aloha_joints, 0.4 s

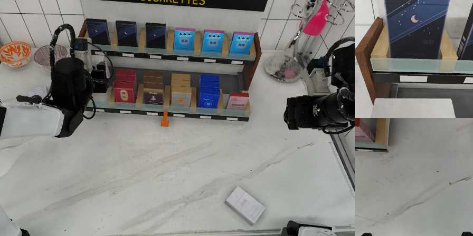R joints -8 63 66 -63 -3 -7, 264 -333 221, 50 -2 -87, -2 -100 1, 70. L joints -19 99 48 39 -13 -5, 483 179 179, 97 -10 -23, -9 -100 3, 49. Camera -120 3 742, 59 -7 -80, -5 -100 5
[-0.324, 1.729, 0.839, 0.675, -0.219, -0.086, 0.53, -0.138, 1.101, 1.151, -1.093, -0.052, -0.115, 0.76]

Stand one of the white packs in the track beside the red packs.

[-0.324, 1.766, 0.842, 0.661, -0.220, -0.084, 0.42, -0.138, 1.101, 1.151, -1.093, -0.052, -0.115, 0.76]
